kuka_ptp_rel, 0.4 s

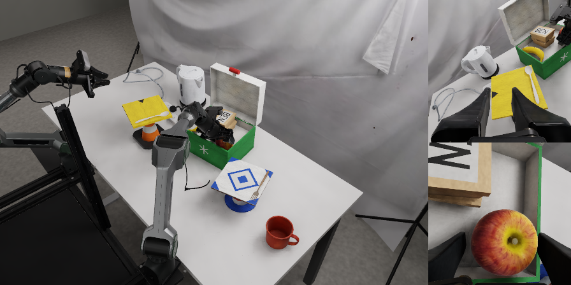R joints 21 125 -103 -33 55 33, 468 -64 126, 54 -14 -83, 24 -92 32, 86. L joints -7 31 -51 1 51 24, 189 277 362, 89 -12 -44, -30 -88 -38, 26. Camera -230 -798 1037, 49 55 -68, 75 -67 0

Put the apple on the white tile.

R: PTP_REL {A1 0.07, A2 -0.54, A3 -1.63, A4 0.60, A5 1.87, A6 -1.33}
R: GRIP(59.5)
L: GRIP(25.8)
